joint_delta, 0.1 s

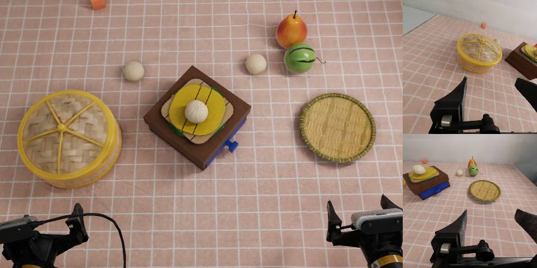R joints 5 14 -4 -4 25 4, 179 -292 132, 86 3 -52, 5 -100 2, 100. L joints -1 20 -9 2 26 -14, 187 301 140, 83 2 -56, 13 -98 16, 100. Camera 16 7 941, 38 0 -93, -5 -100 -2

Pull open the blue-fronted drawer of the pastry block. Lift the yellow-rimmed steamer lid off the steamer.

R564660433507498477496 L514697388482528546496
